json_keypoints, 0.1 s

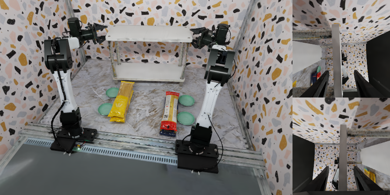R 561 -246 342, 55 84 1, 1 0 -100, 59. L 519 259 348, 52 -85 1, -2 0 100, 58. Camera -476 -133 770, 73 11 -68, 15 -99 0
{"right": {"points": [495.2, -346.9, 340.8, 560.1, -246.3, 380.9, 561.3, -246.4, 302.3]}, "left": {"points": [456.4, 360.9, 347.1, 518.3, 258.5, 386.8, 519.6, 258.6, 309.2]}}

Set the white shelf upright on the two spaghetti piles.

{"right": {"points": [503.6, -334.3, 340.6, 570.7, -235.0, 376.4, 571.2, -234.9, 306.1]}, "left": {"points": [472.9, 351.0, 340.2, 536.6, 249.2, 374.8, 536.4, 249.3, 305.1]}}
